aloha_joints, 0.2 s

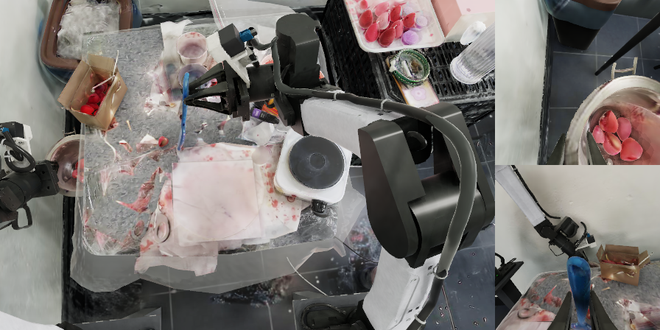R joints 14 121 68 33 -81 -7, 396 39 167, -9 99 -4, 98 8 -21, 16. L joints 28 115 41 15 20 18, 361 359 -45, 59 -7 -80, 4 -99 11, 18. Camera 118 1 682, 28 -8 -96, -10 -99 5
[0.488, 2.004, 0.717, 0.261, 0.355, 0.320, 0.19, 0.239, 2.117, 1.194, 0.580, -1.407, -0.124, 0.17]

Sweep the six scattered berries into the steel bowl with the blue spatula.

[0.466, 2.049, 0.767, 0.237, 0.350, 0.301, 0.01, 0.233, 2.137, 1.214, 0.600, -1.403, -0.115, 0.00]
